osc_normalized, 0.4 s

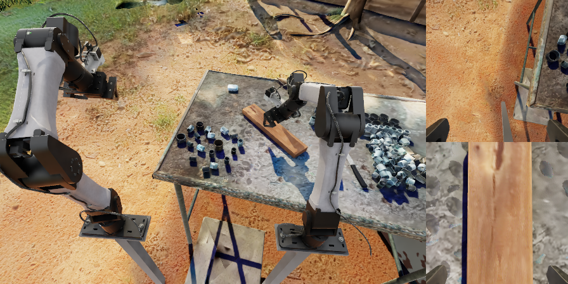R 482 -238 63, 36 29 -89, 61 -79 -1, 92. L 274 355 316, 47 1 -88, 0 -100 -1, 92. Camera -270 -23 745, 66 4 -75, 7 -100 0

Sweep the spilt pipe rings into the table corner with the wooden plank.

[-0.001, -0.005, -0.134, 0.002, -0.008, -0.007, -1.00, 0.000, 0.000, 0.000, 0.000, 0.000, 0.000, -1.00]
